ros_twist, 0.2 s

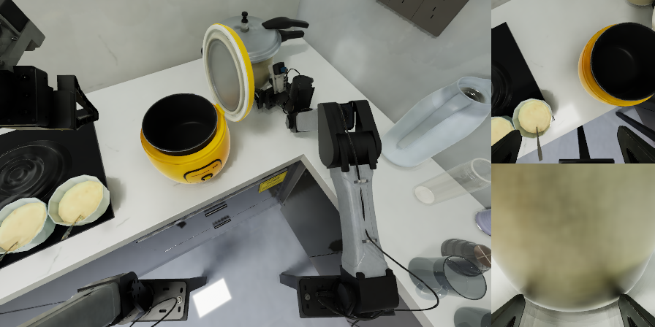R 661 -78 32, 78 61 -15, 61 -79 -6, 92. L 275 279 320, 47 1 -88, 2 -100 -1, 92. Camera 61 1 562, 46 -2 -89, -2 -100 1

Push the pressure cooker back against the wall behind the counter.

right_twist: {linear: {x: 0.101, y: 0.080, z: 0.025}, angular: {x: 0.01, y: -0.09, z: 0.02}}
right_gripper: {position: 0.092}
left_twist: {linear: {x: 0.000, y: 0.000, z: 0.000}, angular: {x: 0.00, y: 0.00, z: 0.00}}
left_gripper: {position: 0.092}
